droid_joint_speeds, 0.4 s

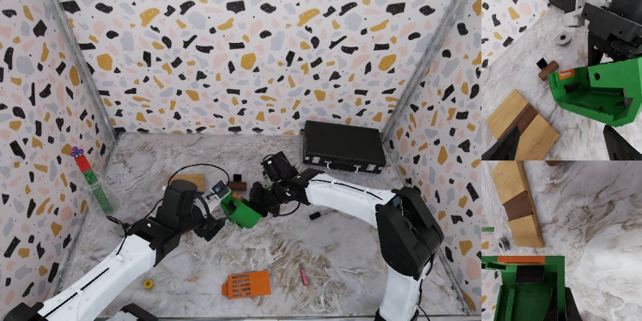R joints 40 109 78 -26 -23 58, 329 37 107, 15 61 -78, -17 -76 -62, 6. L joints -28 62 39 -15 6 24, 292 137 167, 66 -47 -59, -70 -66 -26, 88. Camera -136 88 848, 66 -4 -75, -2 -100 3

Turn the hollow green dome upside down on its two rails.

[0.28, -0.06, -0.20, 0.16, 1.23, -0.40, 1.00, 0.33, 0.20, 0.38, -0.79, -0.13, -0.53, 0.11]
